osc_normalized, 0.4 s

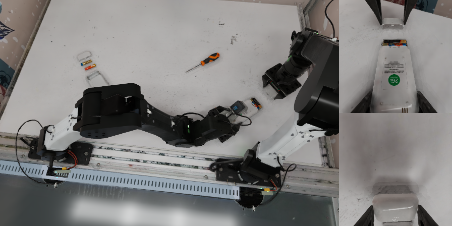R 291 -388 25, -2 3 -100, -78 -62 0, 54. L 179 -257 13, 57 -70 -44, -78 -63 0, 54. Camera -114 -67 719, 38 4 -93, 11 -99 0

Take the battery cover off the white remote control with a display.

[0.073, -0.072, -0.007, 0.004, 0.007, 0.012, -0.03, -0.002, 0.001, 0.000, 0.002, -0.003, 0.002, 0.05]
